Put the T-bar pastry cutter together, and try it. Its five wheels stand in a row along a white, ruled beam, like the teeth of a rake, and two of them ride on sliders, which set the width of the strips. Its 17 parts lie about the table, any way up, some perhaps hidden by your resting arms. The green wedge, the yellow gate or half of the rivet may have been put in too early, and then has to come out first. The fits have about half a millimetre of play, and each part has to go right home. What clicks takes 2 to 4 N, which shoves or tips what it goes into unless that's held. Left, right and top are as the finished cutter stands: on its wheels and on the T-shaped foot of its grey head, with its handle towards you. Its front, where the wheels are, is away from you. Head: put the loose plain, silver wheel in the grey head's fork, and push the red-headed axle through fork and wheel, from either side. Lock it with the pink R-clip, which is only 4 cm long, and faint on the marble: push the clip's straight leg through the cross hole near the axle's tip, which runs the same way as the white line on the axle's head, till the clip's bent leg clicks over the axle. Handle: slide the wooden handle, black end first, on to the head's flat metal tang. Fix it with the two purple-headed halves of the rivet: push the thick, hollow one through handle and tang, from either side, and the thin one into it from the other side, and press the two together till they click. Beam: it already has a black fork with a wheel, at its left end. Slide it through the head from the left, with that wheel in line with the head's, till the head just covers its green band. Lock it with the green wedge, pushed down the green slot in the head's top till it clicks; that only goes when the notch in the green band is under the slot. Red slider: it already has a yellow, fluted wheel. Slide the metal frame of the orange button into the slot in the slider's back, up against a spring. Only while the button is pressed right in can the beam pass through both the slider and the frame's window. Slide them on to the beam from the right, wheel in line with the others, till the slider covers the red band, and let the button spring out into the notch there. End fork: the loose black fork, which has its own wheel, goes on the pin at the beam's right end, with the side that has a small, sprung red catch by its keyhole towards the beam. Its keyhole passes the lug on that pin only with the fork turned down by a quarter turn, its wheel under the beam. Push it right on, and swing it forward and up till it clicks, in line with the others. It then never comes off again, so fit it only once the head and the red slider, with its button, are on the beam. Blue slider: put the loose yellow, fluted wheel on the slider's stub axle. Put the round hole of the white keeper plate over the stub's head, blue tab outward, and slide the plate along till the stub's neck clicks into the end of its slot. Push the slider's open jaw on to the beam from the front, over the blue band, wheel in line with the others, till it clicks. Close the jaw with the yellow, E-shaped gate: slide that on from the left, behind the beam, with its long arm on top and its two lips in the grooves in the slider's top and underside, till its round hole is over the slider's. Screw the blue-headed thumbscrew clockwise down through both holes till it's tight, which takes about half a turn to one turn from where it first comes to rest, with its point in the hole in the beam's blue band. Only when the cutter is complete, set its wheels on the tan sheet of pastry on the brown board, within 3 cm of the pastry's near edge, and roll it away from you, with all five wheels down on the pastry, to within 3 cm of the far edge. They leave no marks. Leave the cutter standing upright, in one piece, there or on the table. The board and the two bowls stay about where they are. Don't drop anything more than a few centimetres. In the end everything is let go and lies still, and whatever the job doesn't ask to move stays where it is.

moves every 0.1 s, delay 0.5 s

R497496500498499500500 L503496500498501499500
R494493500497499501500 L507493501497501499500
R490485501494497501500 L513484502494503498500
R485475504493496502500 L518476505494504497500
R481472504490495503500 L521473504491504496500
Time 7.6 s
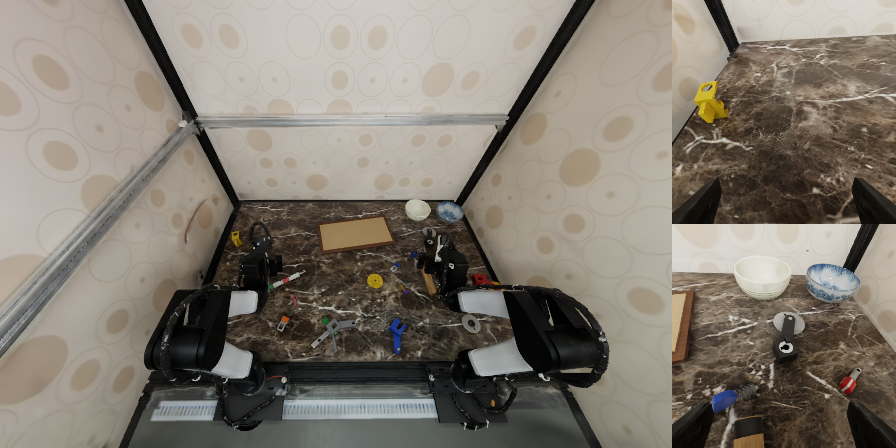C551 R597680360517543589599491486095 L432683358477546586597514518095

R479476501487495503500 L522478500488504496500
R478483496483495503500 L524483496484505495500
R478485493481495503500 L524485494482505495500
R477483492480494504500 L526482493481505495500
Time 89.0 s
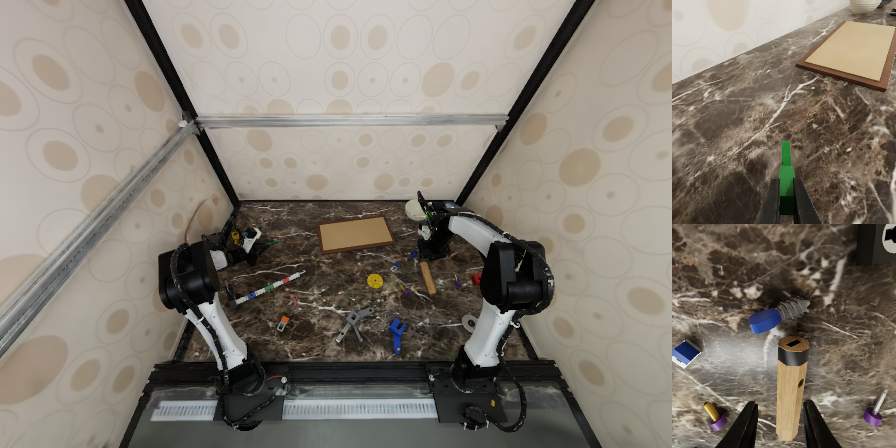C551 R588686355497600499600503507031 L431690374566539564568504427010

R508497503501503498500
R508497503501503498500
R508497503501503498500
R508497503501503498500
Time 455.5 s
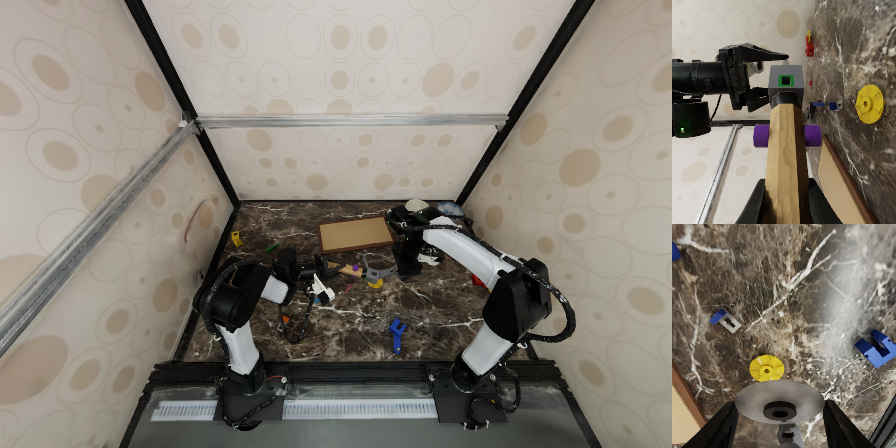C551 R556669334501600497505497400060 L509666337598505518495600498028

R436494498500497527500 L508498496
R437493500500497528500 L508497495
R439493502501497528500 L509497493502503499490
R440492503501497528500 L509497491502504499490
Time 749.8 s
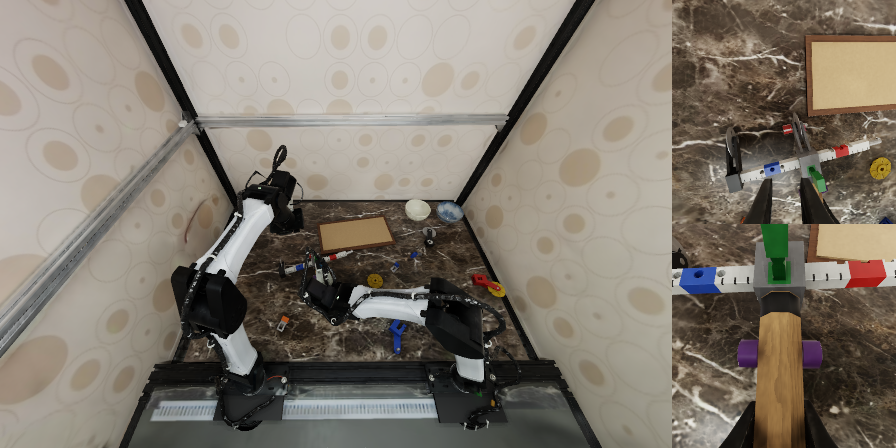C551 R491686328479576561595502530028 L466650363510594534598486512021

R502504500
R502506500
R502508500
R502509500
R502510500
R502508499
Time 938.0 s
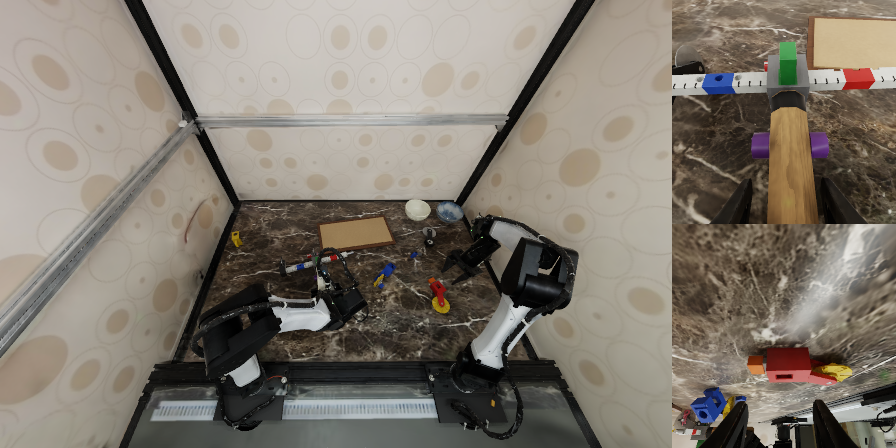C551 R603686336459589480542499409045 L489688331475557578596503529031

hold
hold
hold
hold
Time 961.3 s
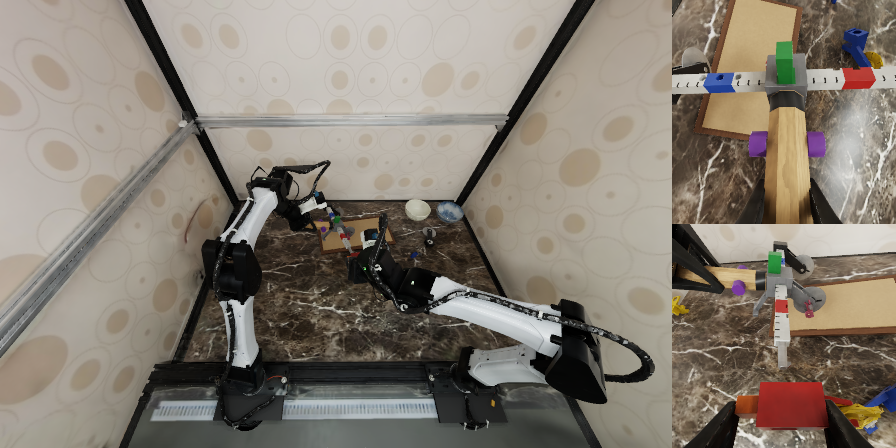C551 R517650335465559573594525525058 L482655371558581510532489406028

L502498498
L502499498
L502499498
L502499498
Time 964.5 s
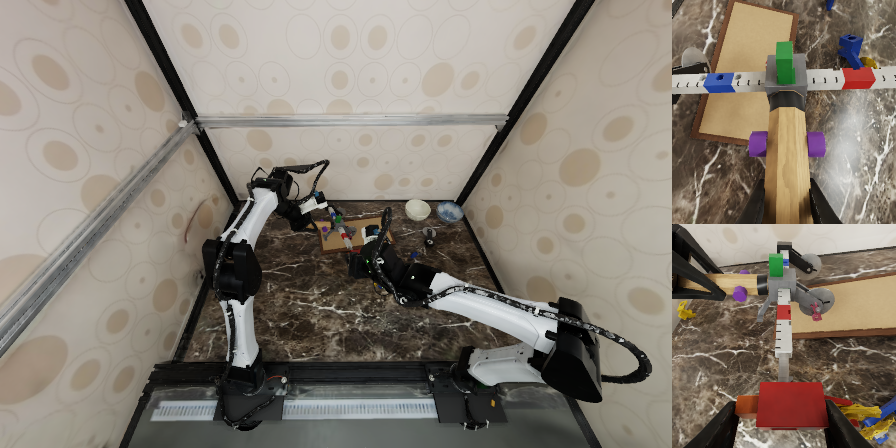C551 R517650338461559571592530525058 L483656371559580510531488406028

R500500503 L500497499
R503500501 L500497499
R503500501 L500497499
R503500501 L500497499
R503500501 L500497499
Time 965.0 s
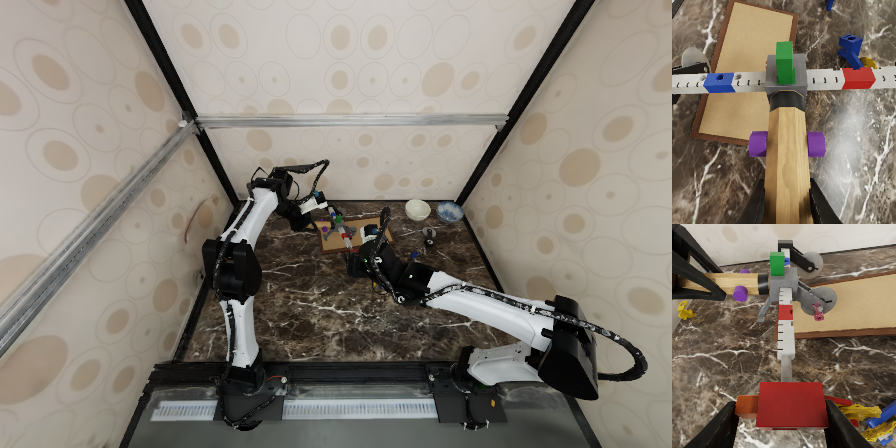C551 R516651339461559571592531524058 L483655371560580510531488406028

R503500501 L500498499
R503500501 L500498499
R502500501 L500498499
R502500501 L500498499
L500497499
L500497500
L500497500
L500497500
R500501503 L500497500
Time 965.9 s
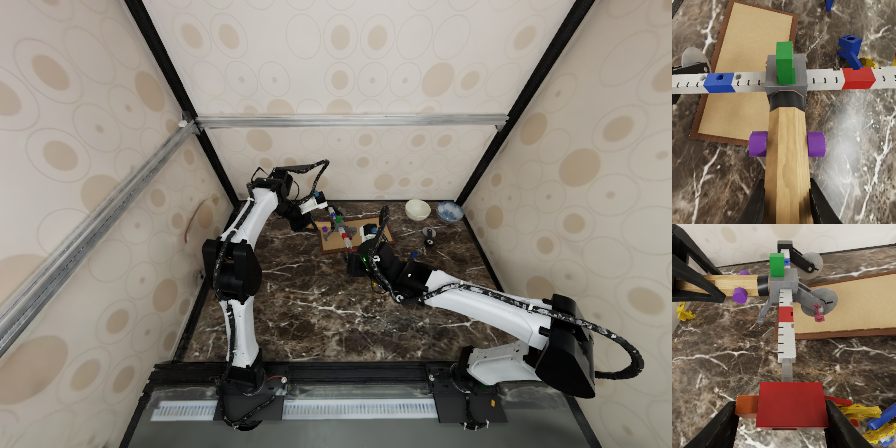C551 R516651340462559571592531524058 L483656371560580509531488406028

R499502506 L500497500
R498502508 L500497500
R497502509500499499490 L500497500
R496501506 L500497500
R495500506 L500497500
R494500506 L500497500
R494500505 L500497500
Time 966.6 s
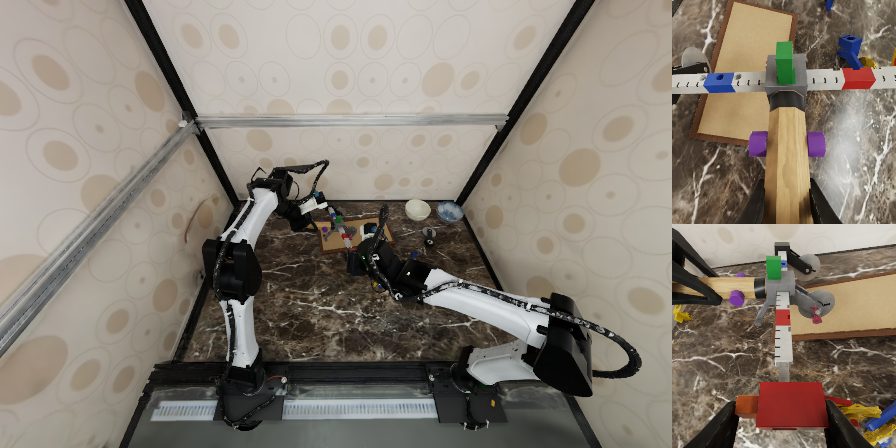C551 R516651341464560571593530522058 L483656370560580509531488406028

R494500503 L500497500
R495499500 L500497500
R495499500 L500497500
R495498500 L500498500
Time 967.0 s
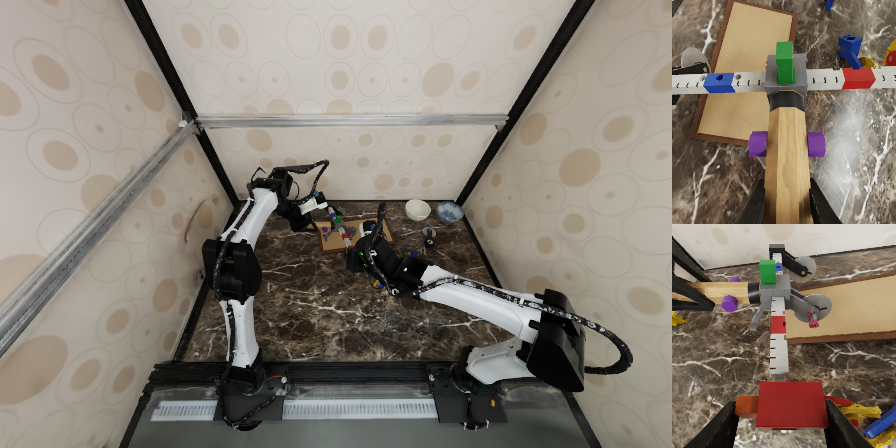C551 R516652344465560572593529521058 L483656370560580509531488406028

R495499499
R495498500
R495499499
R495499499
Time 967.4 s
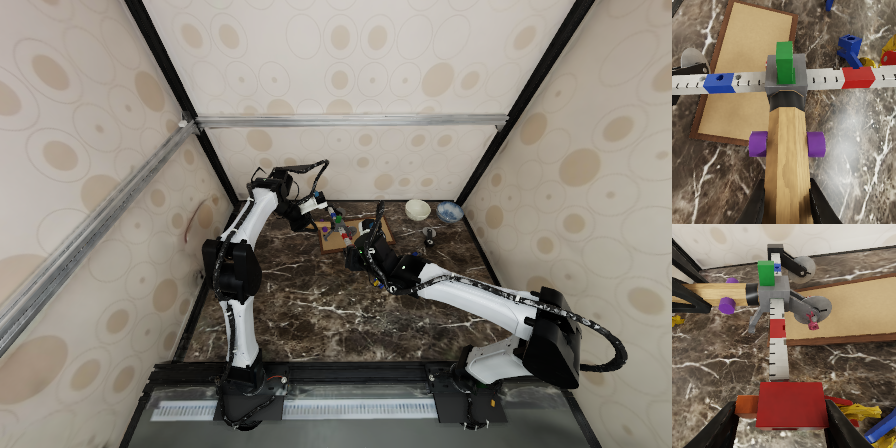C551 R516652345465561571593529521058 L483655370560580510531488406028

R495499499
R495499500
R495499500
R495499500
R496498500
R496498500
R497499500
R497499500
R497499501
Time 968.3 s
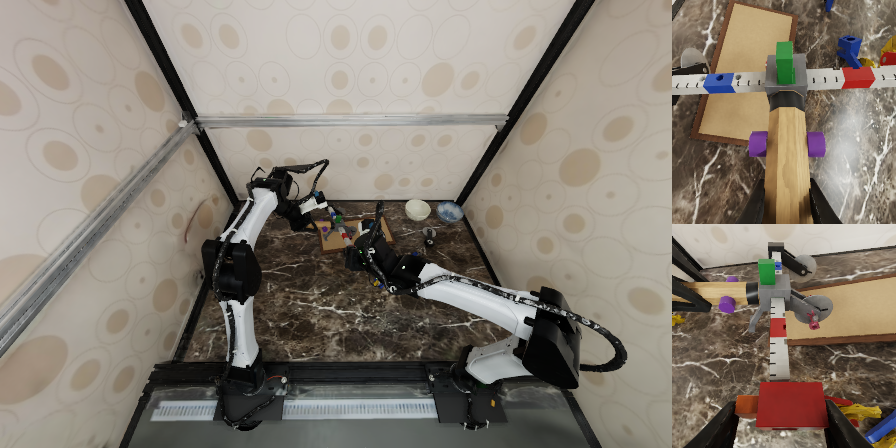C551 R516652345465561571593529522058 L483655370560580510531488406028

R498498501
R498499501
R498498501
R497498500
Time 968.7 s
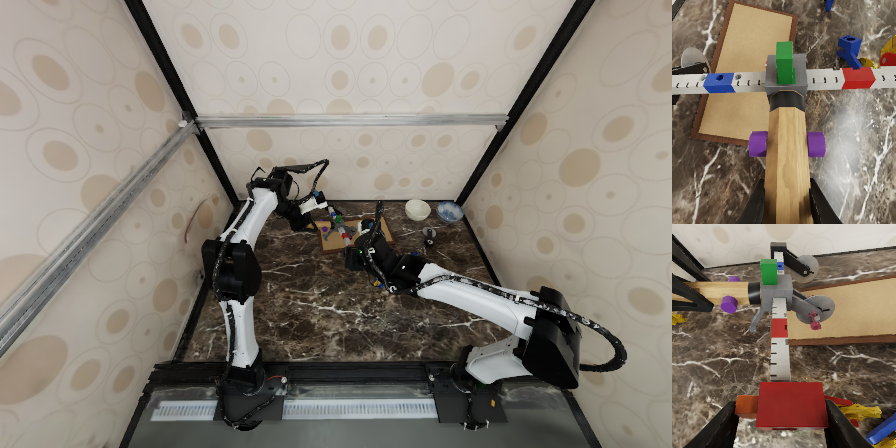C551 R515652345464560571593529522058 L483655371560580510531488406028

R497499500
R497499500
R497499500
R497499500
R498499500
R498499500
R498499500
R497499500
R497499500
R498499500
R497498500
R496497500
R497497500
R497498499
R498499499
R498500499
R498500499
R498500499
R498500499
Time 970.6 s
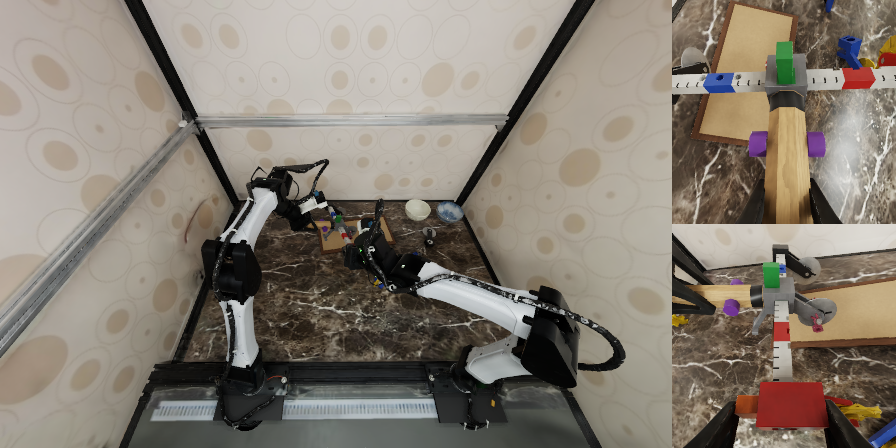C551 R515652345463560571593529523058 L483655371560580510531488406028

R498500499
R498500498
R498499499
R499499499
R499499499
R499499499
R498500501501499501490
R498500503
R498501503
R499502502
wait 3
R499501502501501501490
R499501503502502501490
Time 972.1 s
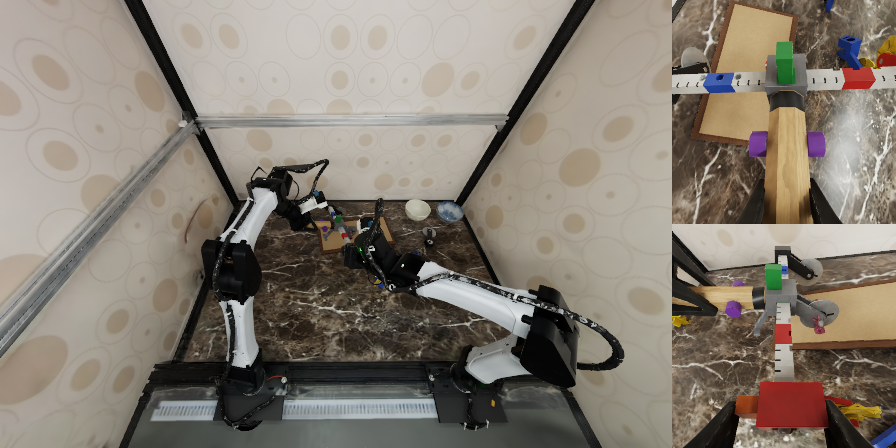C551 R514652346463559571592530524058 L483655371560580510531488406028

R499501503
R499501503
hold
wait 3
R499501502500500501490
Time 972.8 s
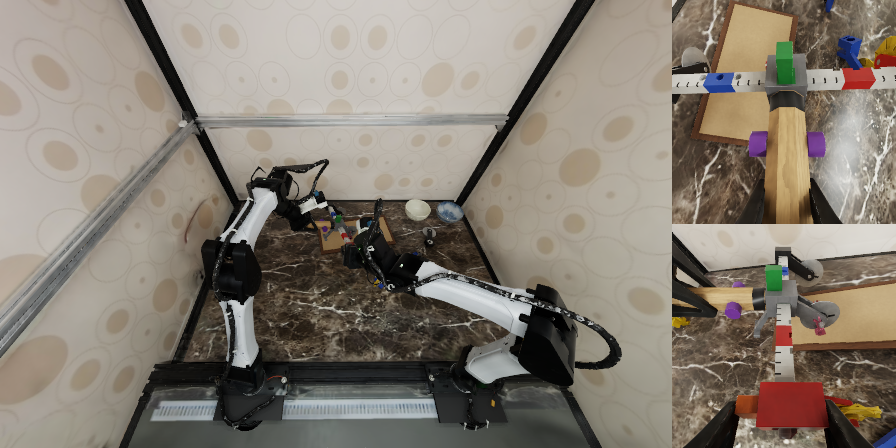C551 R514652347463559572593530524058 L483655371560580510531488406028

R499501504
R498501506501499501490
R498501507501498501490
R498501507502499501490
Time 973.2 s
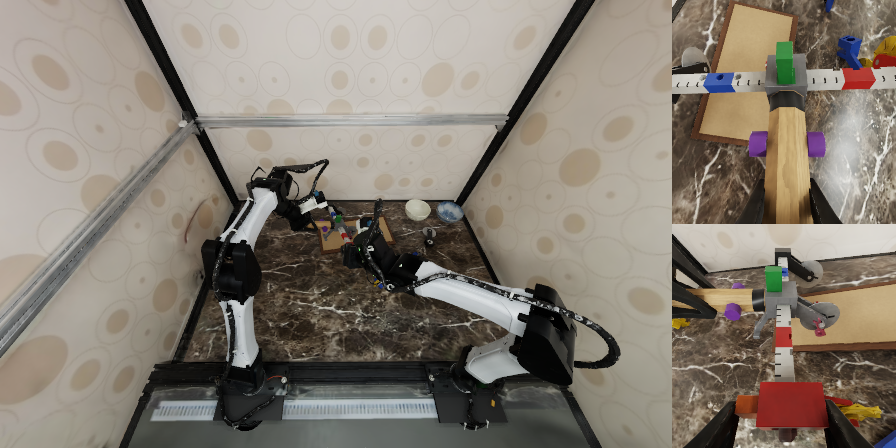C551 R514652347463559572593530523058 L483655371560580510531488406028

R498501506502500500490
R497501507502501500490
R497501507501502499490
R497501507499502499490
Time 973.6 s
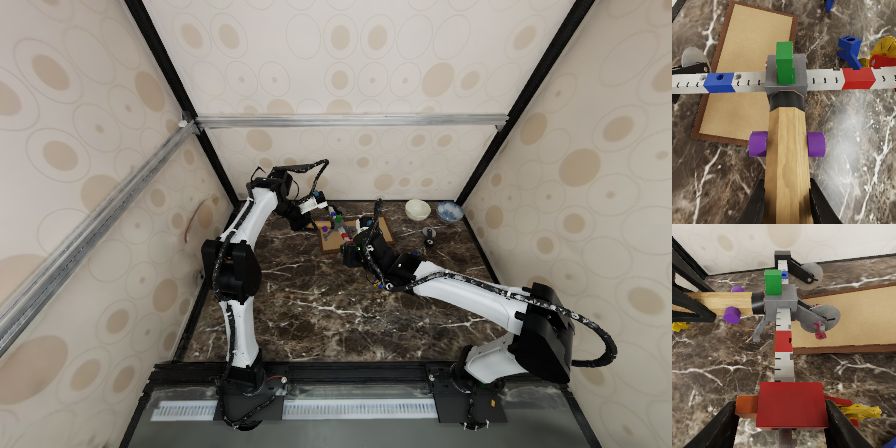C551 R513652348463557573592531523058 L483655370560580510531488406028

R498499508498503498490
R499498506497502498490
R500497503496500498490
R503498501496499499490
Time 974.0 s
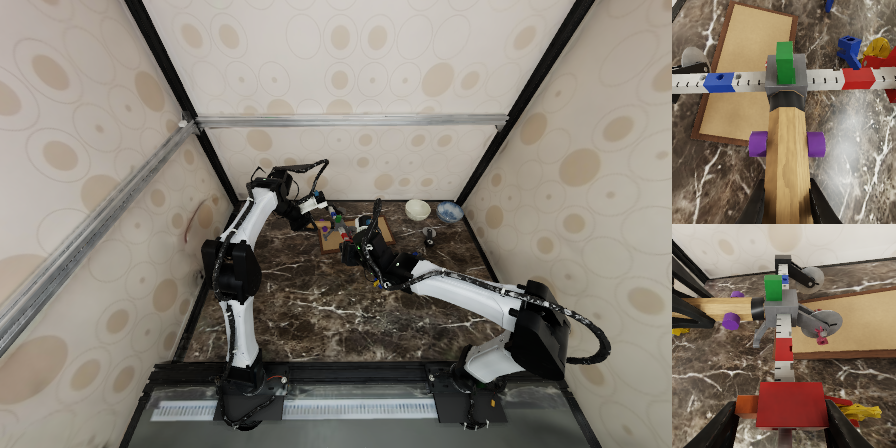C551 R513653350463556574592531523058 L483655370560580510531488406028

R503498501496498499490
R503499500498497500490
R503499500499497500490
R503499499501498500490
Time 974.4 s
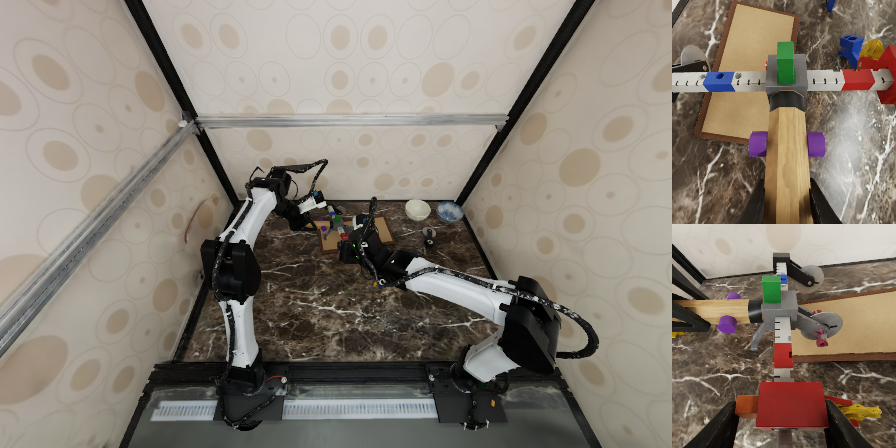C551 R511653352464557574593530522058 L482655371560580511531489406028

R503499499502500500490 L501500498
R503499498
R503498498500501499490
R504499497
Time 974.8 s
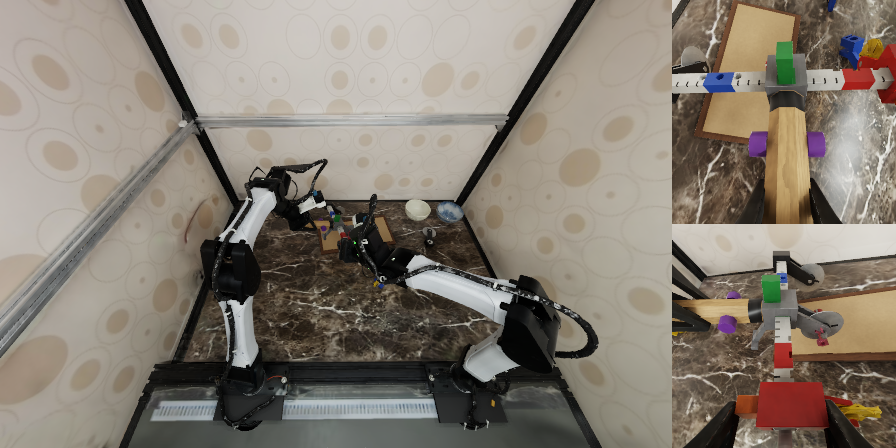C551 R511653353463558572592531523058 L482655371560580511532489406028

R504499497
R504499497
R504499497
R504499497
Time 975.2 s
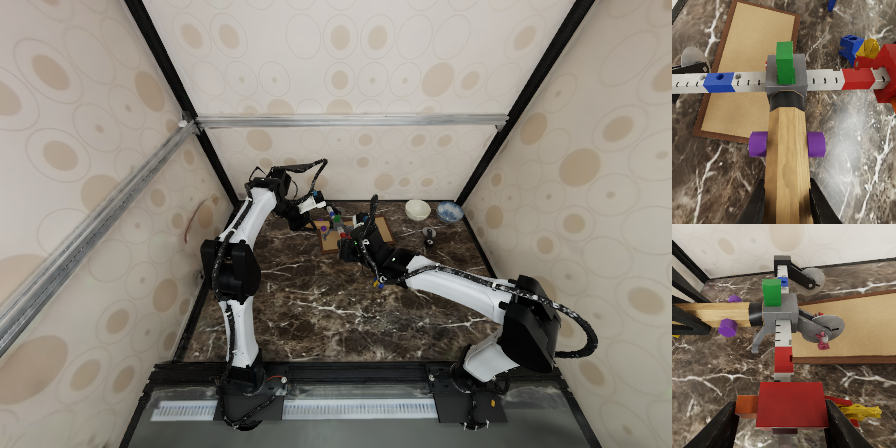C551 R511653353462557573592531524058 L482655371560580510532488406028

R504499497
R504499497
R504499497
R504499497
R503499498
R503499499 L499501501
L498501502
L498501502
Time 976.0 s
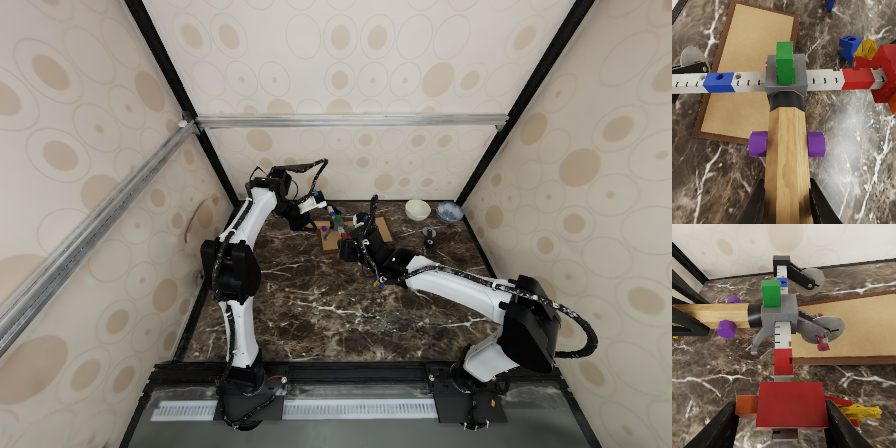C551 R511653353463557573592531523058 L482655371560580510532488406028

R500500501 L498501502
R499500504499499499490 L499501502
R498501506500498500490 L499501502
R496502507 L498501502
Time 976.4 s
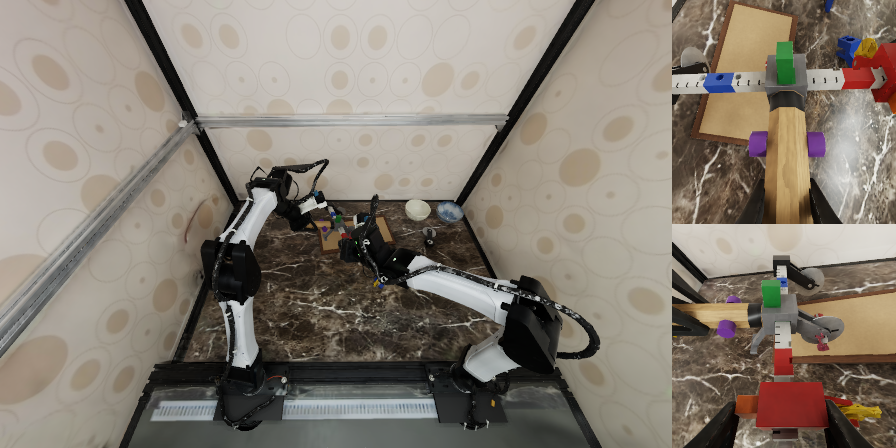C551 R512653353463557573592530523058 L483655370560580510531488406028

R495502510502499501490 L498501502
R494503512503500501490 L498501502
R493503514503501501490 L498501502
R492503516502502500490 L498501501
R492503517501503500490 L498501501
R493503517500503499490 L498501501
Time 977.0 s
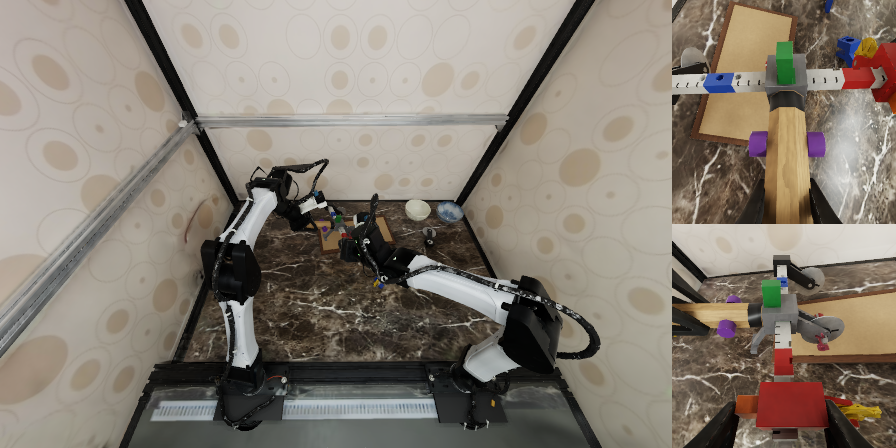C551 R512653353463558573592530523058 L483655370560579510531488406028

R495503514499502500490 L499502500
R496503513498501500490 L501502498
R498504511498500500490 L502502497
R497504511498499501490 L502502497
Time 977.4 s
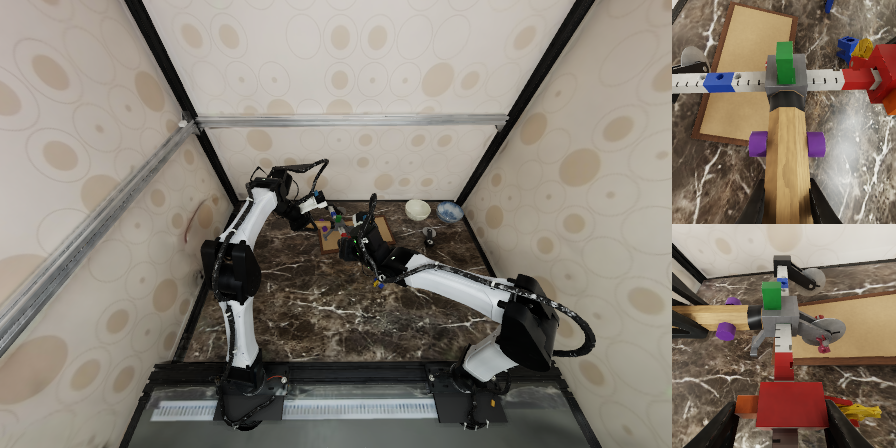C551 R511653355464558573593529523058 L483655371560579511532489406028

R497505510500498502490 L502503497
R497505510501498502490 L502502497
R497505510503499502490 L502503497
R497505509504500502490 L502502497
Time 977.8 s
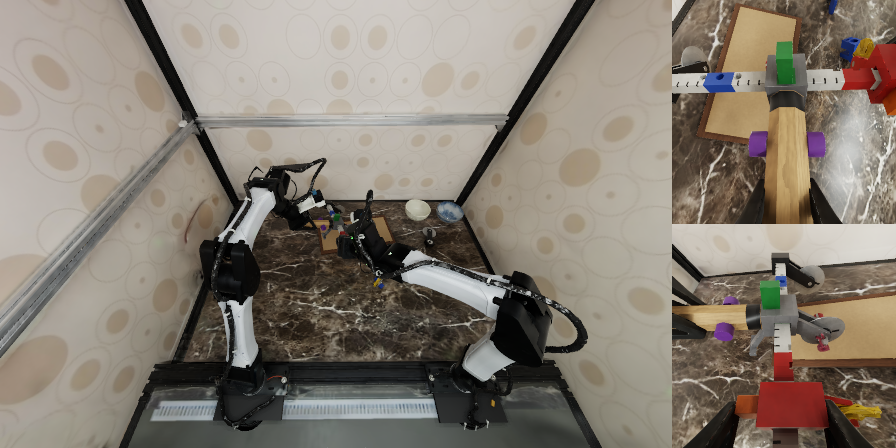C551 R510653355464560572593529523058 L482654372560579512532489406028

R497505509503501502490 L502502497
R497504508502502501490 L502502496
R497504508 L503502496
R497504508 L503502496
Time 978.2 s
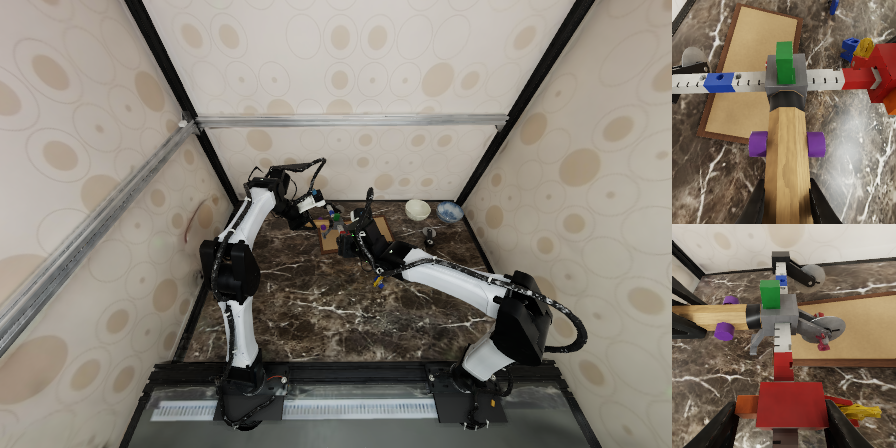C551 R510653356463560571593529524058 L482654372560579512533489406028

R497504508 L503502496
R497504508 L503502496
R497504508 L502502496
R497504508 L502502496
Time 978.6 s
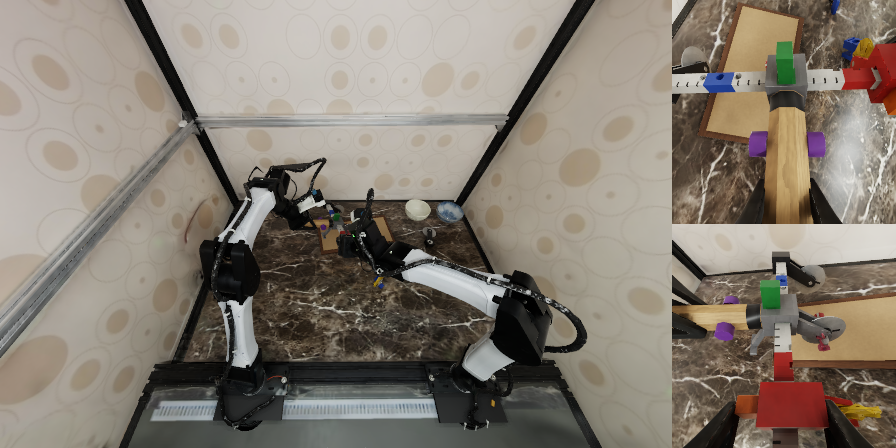C551 R510653356462559571592530524058 L482654372560579512533489406028

R498503507 L503502496
R499502506 L504502495497502500490
R501501504 L505501494497502499490
R501501504 L506501493497502499490
R501501504 L506501493497502499490
R501501504 L506501493497502499490
R501501503 L506501493497502499490
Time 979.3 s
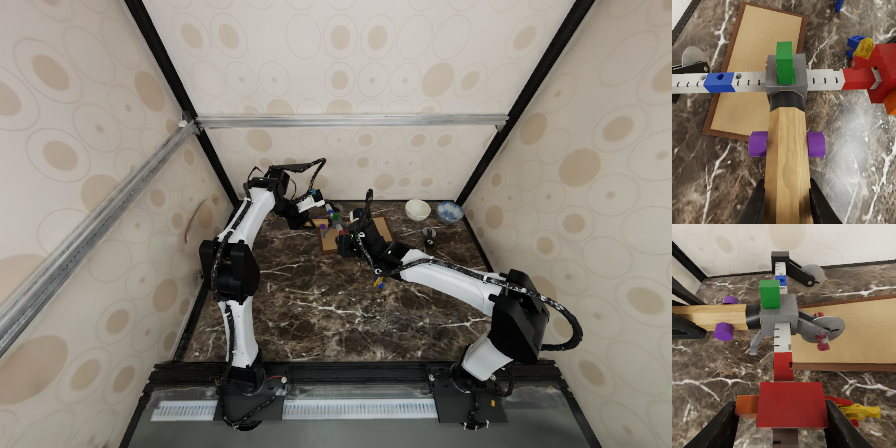C551 R509654357462558572592530524058 L481655373559580514534491406028

R501501503 L506501493497502499490
R501501503 L506501493497502499490
R501501503 L506501493497502499490
R501501503 L506501493497502499490
R501501503 L506501494497502499490
R501501503 L505501494497502499490
R501501504500500500490 L505501494497502499490
R501501504500499500490 L506501494497502499490
R500500504502498501490 L506501494497502499490
R500500504504497502490 L506501494497502499490
R499501504505499502490 L506501493497502499490
R499500504506500502490 L506501493496502499490
R500499504505503501490 L506501493496502498490
R500498504504505500490 L507501492496502498490
R500499503502505499490 L507502491495502498490
R500498504500505498490 L507503491495502498490
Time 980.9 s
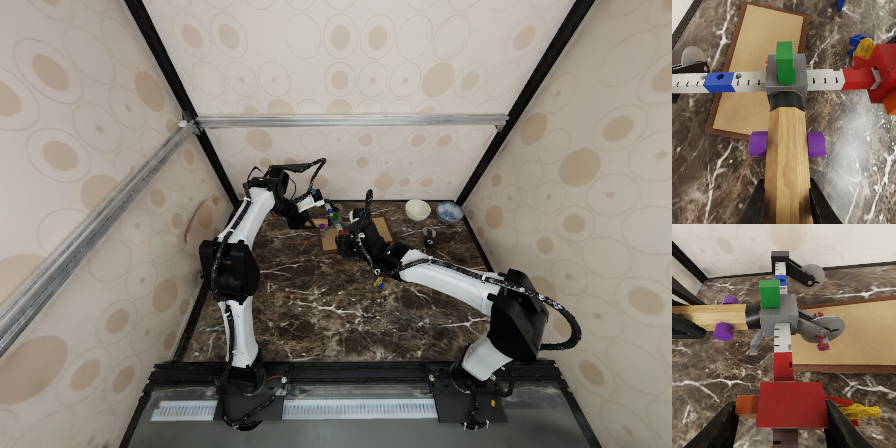C551 R509654358461557573592530525058 L480655373558580514534492406028

R500498504497503498490 L507503491495501498490
R501498505496502498490 L507503491495501498490
R502499504496499498490 L508503490494501498490
R502500503497497500490 L509503490494501498490
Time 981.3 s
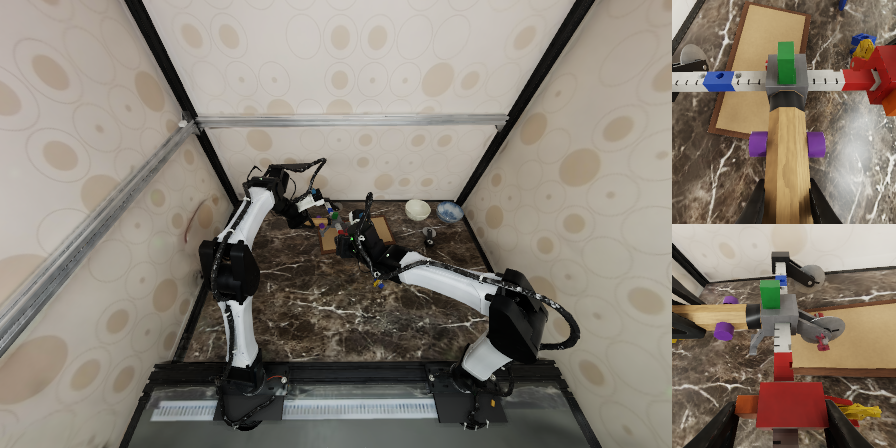C551 R509654358463555574592530524058 L480654373558580515533494406028

R502500503499496501490 L509503490494501498490
R502500503501495502490 L509503490494501498490
R502500502503497502490 L509503490495502498490
R502500502505499502490 L509502490495502497490
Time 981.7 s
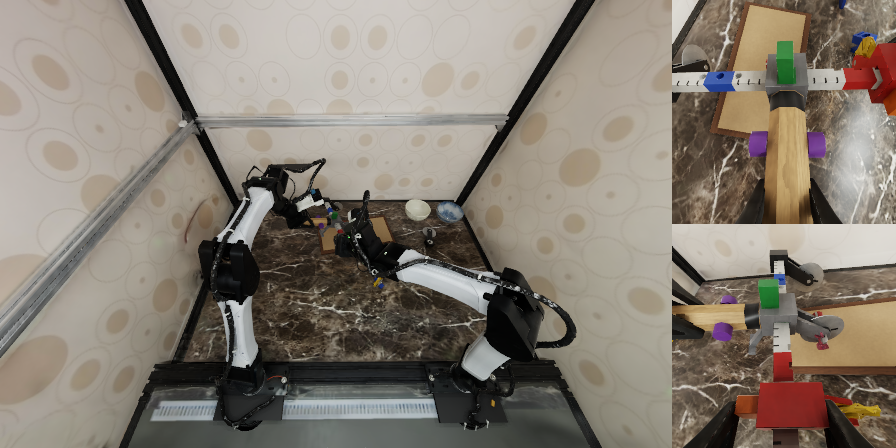C551 R508654358464558573593529523058 L480654374558580516533494406028

R502499501503500501490 L510502490495502497490
R503497501502501500490 L511502489495502496490
R503497500 L511502489494502496490
R503497500 L511502489494503496490
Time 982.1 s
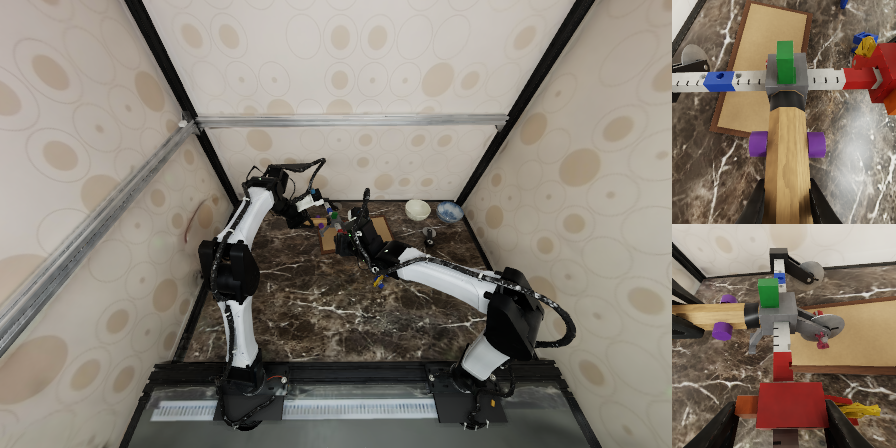C551 R508654358462558572592530525058 L479654374557581516534494406028

R503497500 L511502489494502496490
R503497500 L511502489494502496490
R503496500 L511502489494502496490
R503497500 L511502489494502496490
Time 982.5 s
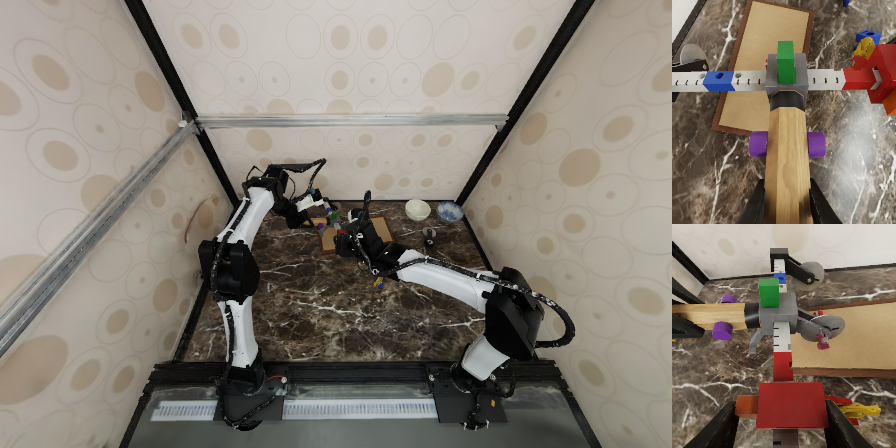C551 R508655359462557573592530525058 L479654374557581516535495406028

R503497500 L511502489494502496490
R503497501 L510502489494502496490
R503497501 L510502489494502496490
R503497501 L510502489494502496490
R503497500 L510502489494502496490
R503497500 L510502489494502496490
R503497500 L510502489494502496490
R503497501 L510502489494502496490
R503497501503500500490 L510502489494502496490
R503497501504500501490 L510502489494502496490
R503497500504500501490 L510502489494502496490
R503496500503500501490 L510502489494502496490
R503495500 L510502489495503496490
R503495501501500500490 L510502489495503496490
R503495501500500499490 L510502489495503496490
R503495501 L510502489495503496490
R503495501499501498490 L510502489495503496490
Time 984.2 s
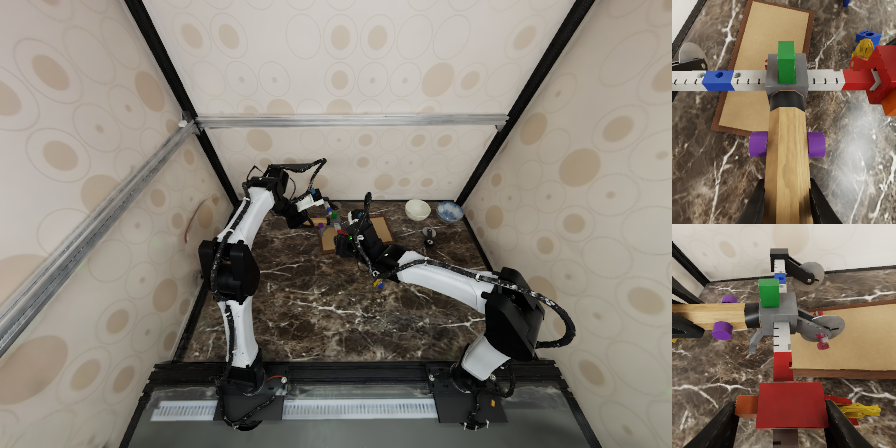C551 R508655359461555574592530525058 L479654374557581516535494406028

R503495501498501497490 L510502489495503497490
R503495501497501497490 L509502490495502497490
R502496501498501498490 L509502490495502497490
R502497502 L508502490495502497490
R501498502 L508502491495502497490
R501498502 L508502491495502497490
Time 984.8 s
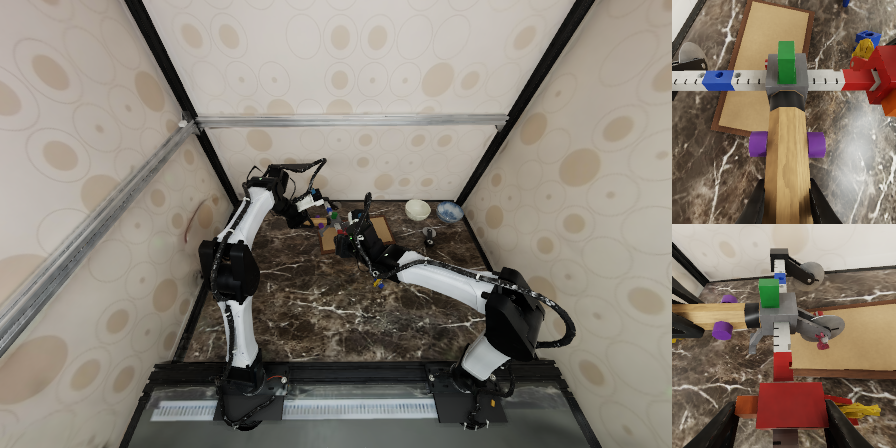C551 R508655358462556573592530525058 L479654374557581516535494406028

R501498502 L508502491495502497490
R501498502 L508502491495502497490
R501498502 L508502491495502497490
R501498502 L508502491495502497490
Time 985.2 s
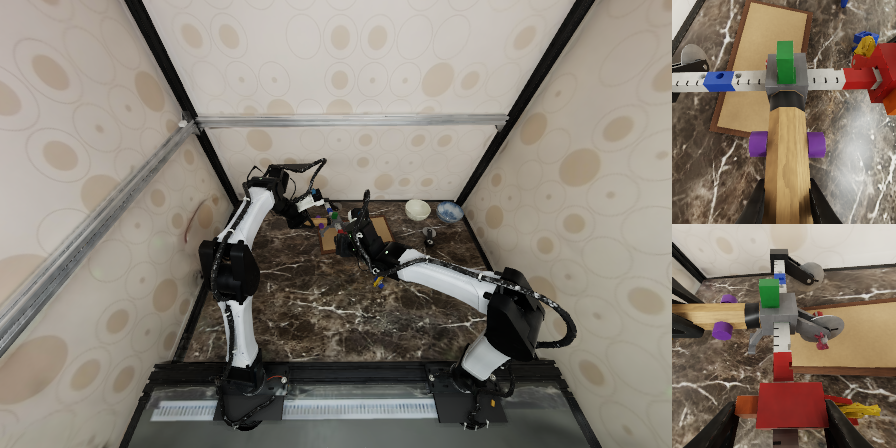C551 R508654358463558573593529525058 L480654374557581516534494406028

R501498502 L508502491495502497490
R501498502 L508502491495502497490
R501498502 L508502491495502497490
R501498502 L508502491495502497490
R501498502 L508502491495502497490
R501498502501500500490 L508502491495502497490
R501498502503499501490 L508502491495502497490
R501498502504499501490 L508502491495502497490
R501498502506499502490 L508502491495502497490
R501498501506498502490 L508502491495502497490
R501497502507498502490 L508502491495502497490
R501495501505499501490 L508502491495502497490
R501494501504499501490 L508502491495502497490
R501493501503499501490 L508502491495502497490
R501493501503499501490 L508502491495502497490
R501493501503499501490 L508502491495503497490
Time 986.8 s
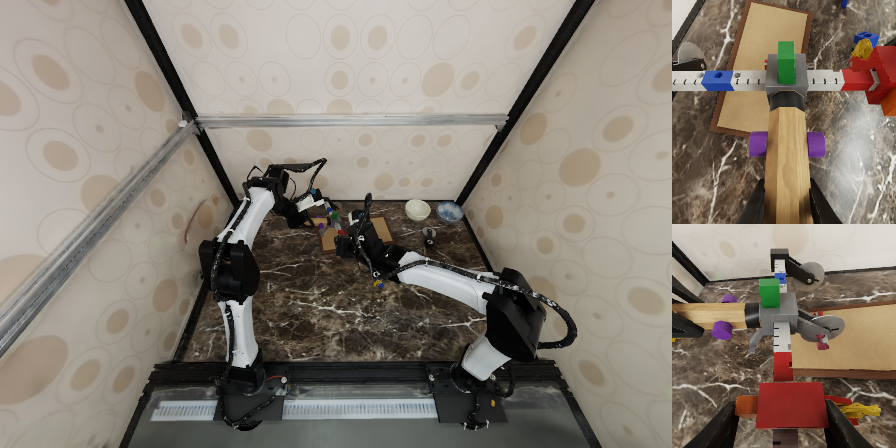C551 R509655358461554574592530526058 L480654374557581516535494406028

R501493501503499501490 L508502491495503497490
R501493501503499501490 L508502491495503497490
R501493501503499501490 L508502491496503497490
R501493501503499501490 L508502491495503497490
R501493501503499501490 L508502491495503497490
R501493501 L508502491495503497490
R501493501 L508502491495503497490
R501493501 L508502491495503497490
R501493501 L508502491495503497490
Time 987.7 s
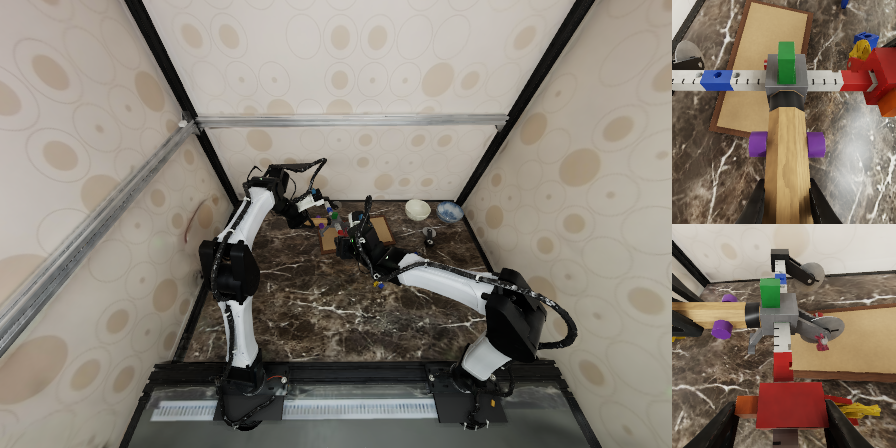C551 R509656358461554575592528527058 L480654374557581516535493406028

R501493501 L508502491496503497490
R501493501 L508502491495503497490
R501493501 L508502491495503497490
R501492502 L508502491495503497490
R502491503 L508502491495503497490
R501489504 L508502491495503497490
R501488505 L508502491496503497490
R501488506 L508502491495503497490
R500488506 L508502491495503497490
R500490506501500501490 L508502491496503497490
R500492506 L507502491495503497490
R500494506 L508502491495503497490
R499496505500500501490 L507502491496502497490
R499496505 L507502491495502497490
R499496506 L507502491495503497490
R499496506 L507502491496503497490
R499496506 L507502491496502497490
R499496505 L507502491495502497490
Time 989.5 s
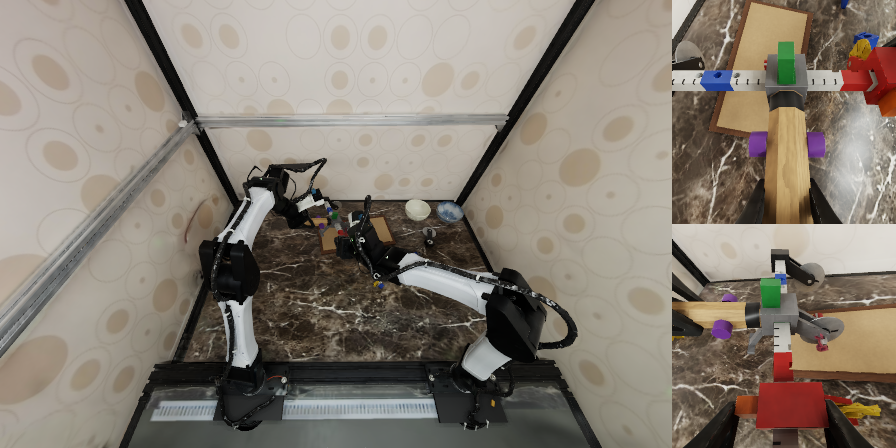C551 R509656358462554575592528527058 L480654374557581516535493406028

R499496506 L507502491495503497490
R499496506 L507502491495503497490
R499496506 L507502491496502497490
R499496506 L507502491496502497490
R499496505 L507502491495502497490
R499496506 L507502491495502497490
R499496505 L507502491496503497490
R499496505 L507502491495503497490
R498495504 L507502491495502497490
R497494503502500502490 L507502491496502497490
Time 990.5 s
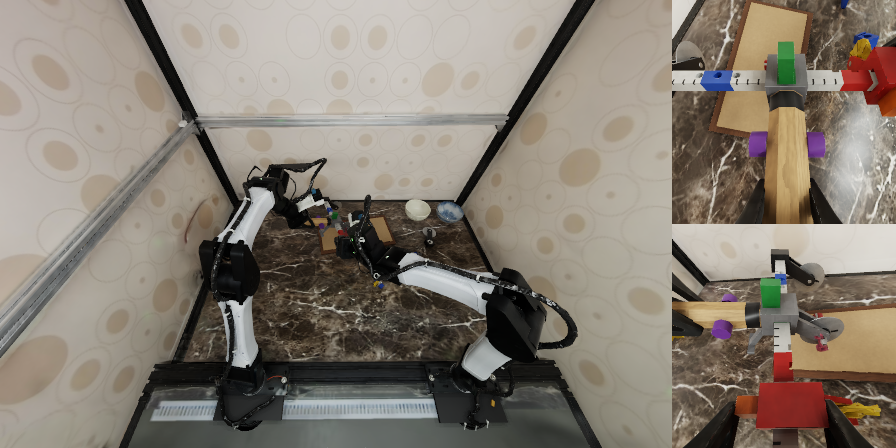C551 R509655358462554575592528527058 L480654374557581516535493406028

R497493503502500503490 L507502491495503497490
R496491504503500503490 L507502491495503497490
R496491504503500504490 L507502491495502497490
R495489505504500504490 L507502491495502497490
R495489505504500504490 L507502491495502497490
R495488505504500505490 L507502491495502497490
R495488505504500505490 L507502491495503497490
R495488505504500505490 L507502491495502497490
R495488505504500504490 L507502491495502497490
R495488505504500504490 L507502491495503497490
R495488505504500504490 L507502491495502497490
R495488505504500505490 L507502491495502497490
R495488505504500505490 L507502491495503497490
R495488505504500505490 L507502491495502497490
R495488505504500505490 L507502491495502497490
R495488505504500504490 L507502491495502497490
R495488505504500504490 L507502491495502497490
R495488505504500504490 L507502491495503497490
R495488505504500505490 L507502491495503497490
R494486506505500505490 L508502491495502497490
R493484507505500506490 L507502491495502497490
R492483507506500507490 L507502491495502497490
R492481508507500507490 L507502491495502497490
R491479509507500508490 L507502491495502497490
R491478509508500509490 L507502491495502497490
R491478509508500509490 L507502491495502497490
R490478509508500508490 L507502491495502497490
R491478509508500508490 L507502490495502497490
R491478509508500508490 L507502490495502497490
R491478508508500508490 L507502490495502497490
R491478508508500508490 L507502490495502497490
R491478508508500508490 L507502490495502497490
R491478509508500508490 L507502490495502497490
R491478508507500508490 L507502490495502497490
R491478508507499508490 L507502490495502497490
R491478508507499508490 L507502490495502497490
R491478508507499508490 L507502490495502497490
R491478508507499508490 L507503490495502497490
R490478508507499508490 L507503490495502497490
R491478508507499508490 L507502490495502497490
R500500500500500500490 L507502490495502497490
L507502490495502497490
L507502490495503497490
L507503490495502497490
L507502490495502497490
L507503490495502497490
R500500500 L507503490495502497490
L507502490495502497490
L507502490495502497490
L507502490495502497490
L507502490495502497490
L507502490495502497490
L507502490495502497490
L507502490495502497490
L507502490495502497490
L507502490495502497490
L507503490495502497490
L507502490495502497490
L507502490495502497490
L507502490495502497490
L507502490495502497490
R501499497499501499490 L507502490495502497490
R502498495 L507502490495502497490
R503498494498501499490 L507502490495502497490
R505497492497501498490 L507502490495502497490
R506497490496502497490 L507502491495502497490
R506497490496502497490 L507502492496502497490
R506497492497501497490 L507502493496502497490
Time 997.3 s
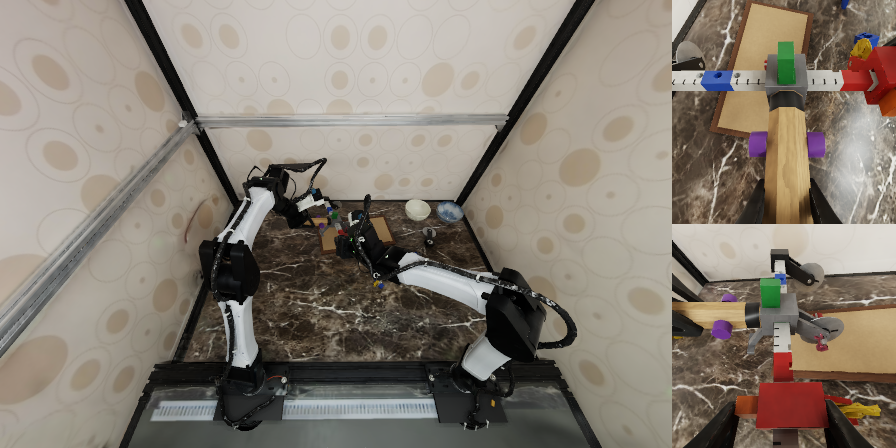C551 R509655358462554575592528526058 L480654374557581516535494406028

R506498494498501498490 L506502495497502497490
R505498495 L506502496497501498490
R505498495 L505502496497501498490
R504498495 L505502496497501498490
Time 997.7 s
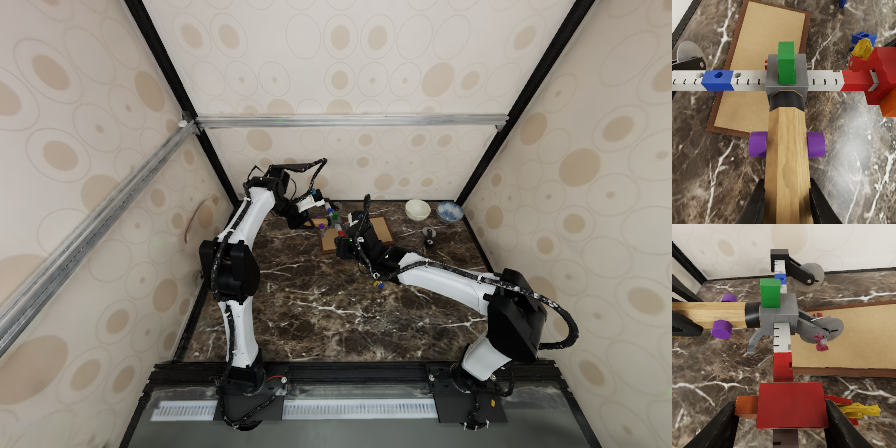C551 R509655357463556574593528525058 L480654373557581514534492406028

R504499496 L505502496497501498490
R504498496 L505502497498501498490
R504498496 L505501497498501498490
R504498496 L505502497498501498490
